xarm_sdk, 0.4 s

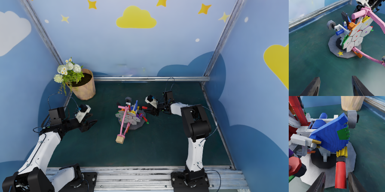R 416 -71 97, 19 88 -43, 97 -22 -3, 35. L 286 241 190, 59 -65 -47, -74 -67 0, 54. Camera -122 -54 889, 63 0 -77, 0 -100 0
right.set_servo_cartesian([415.6, -70.9, 97.1, -176.4, -64.5, 74.0])
right.set_gripper_position(316)
left.set_servo_cartesian([286.4, 240.8, 189.6, 179.6, -61.8, -47.3])
left.set_gripper_position(485)

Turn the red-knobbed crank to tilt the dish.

right.set_servo_cartesian([421.9, -72.2, 97.2, -179.2, -63.8, 75.4])
right.set_gripper_position(308)
left.set_servo_cartesian([286.2, 240.5, 189.8, 179.5, -61.8, -47.3])
left.set_gripper_position(483)
